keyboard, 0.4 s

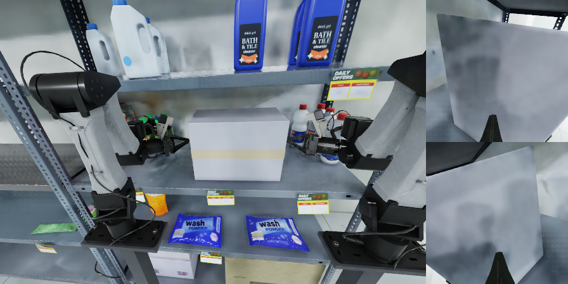R 268 266 531, -81 5 59, 58 30 76, 0. L -119 265 567, 94 4 35, 35 -12 -93, 0. Camera 411, -2 44 90, 100 5 0

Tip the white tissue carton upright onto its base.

R> a9 f9 s16 k1 q1 L> d4 f9 s19 k1
